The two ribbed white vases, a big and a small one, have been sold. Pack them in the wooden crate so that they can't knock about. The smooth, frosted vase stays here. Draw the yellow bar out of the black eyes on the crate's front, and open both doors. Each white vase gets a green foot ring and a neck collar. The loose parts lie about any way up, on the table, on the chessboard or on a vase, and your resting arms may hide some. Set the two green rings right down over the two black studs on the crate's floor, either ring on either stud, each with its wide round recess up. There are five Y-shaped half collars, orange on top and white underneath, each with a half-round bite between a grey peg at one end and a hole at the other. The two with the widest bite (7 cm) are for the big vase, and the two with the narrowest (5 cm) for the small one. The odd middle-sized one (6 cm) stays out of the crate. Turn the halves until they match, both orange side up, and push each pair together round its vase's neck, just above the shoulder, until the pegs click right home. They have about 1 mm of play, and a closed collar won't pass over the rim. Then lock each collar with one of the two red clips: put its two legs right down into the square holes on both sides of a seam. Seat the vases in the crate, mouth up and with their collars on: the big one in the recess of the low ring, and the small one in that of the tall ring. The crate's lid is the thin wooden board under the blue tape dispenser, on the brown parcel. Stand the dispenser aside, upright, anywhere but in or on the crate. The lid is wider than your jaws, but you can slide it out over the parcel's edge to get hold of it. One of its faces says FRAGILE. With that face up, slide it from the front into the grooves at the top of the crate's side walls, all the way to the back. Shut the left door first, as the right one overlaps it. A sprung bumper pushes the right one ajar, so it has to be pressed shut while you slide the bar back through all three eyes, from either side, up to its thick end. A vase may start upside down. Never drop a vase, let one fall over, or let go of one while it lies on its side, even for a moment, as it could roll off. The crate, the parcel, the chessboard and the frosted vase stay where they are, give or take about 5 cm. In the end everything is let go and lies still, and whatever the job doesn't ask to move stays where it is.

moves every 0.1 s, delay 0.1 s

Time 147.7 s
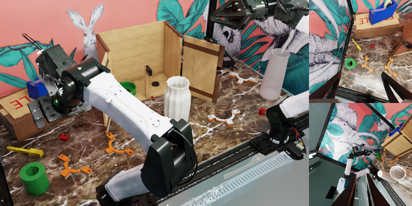C538 R542589459405504469486585551024 L433638410451576542574512566097

R500499503 L472527485503492501500
R500499503 L472528484503491501500
R500499503 L474529486504489500500
R500499503 L476532487505488499500
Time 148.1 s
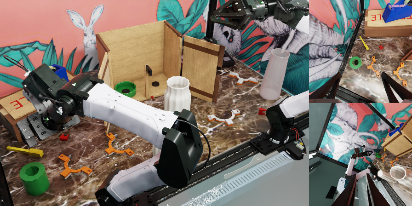C538 R542589459405503468486585551024 L425646402445575537565510576097

R500500502 L478534488506487498500
R499500502 L478535486506485497500
L482537490505485497500
L486537494504486498500
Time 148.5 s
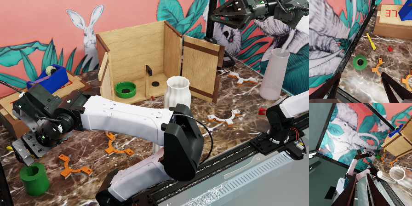C538 R542589459405503469486584552024 L420656397442575532554506584097

L489536495503488498500
L490531495501489498500
L493524497501492498500
L496521498500494497500
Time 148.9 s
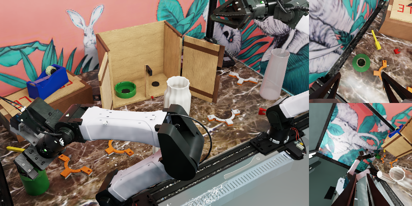C538 R542588459405503469486584552024 L419665396441576528545501589097

L500521498499495496500
L502521498498496496500
L503521498498497496500
L503521497498497495500
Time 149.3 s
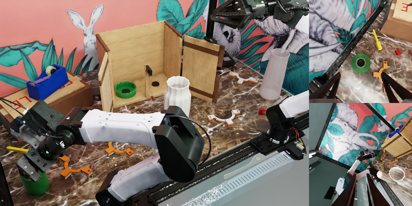C538 R542589459405503469486584552024 L419668397441576527542500591097

L503521497498497495500
L503520498498498495500
L502518498498498496500
L501516497498498497500
